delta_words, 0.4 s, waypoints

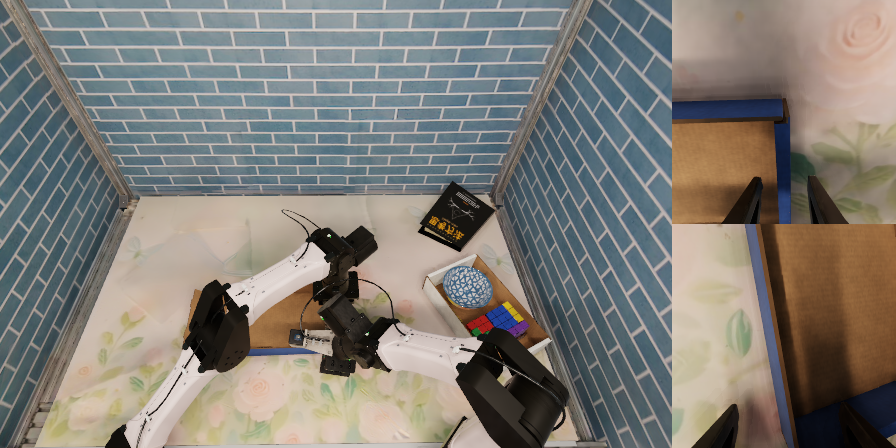R -15 859 351, -39 87 31, 12 -29 95, 69. L 5 847 464, 2 99 12, 100 -3 4, 33. Camera 895, 0 77 64, 100 0 0

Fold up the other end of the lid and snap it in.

R left 13 up 7 away 2 tipnear 5 ccw 1 tipright 7 close 7 L left 70 up 34 away 9 tipnear 3 tipleft 1 close 7
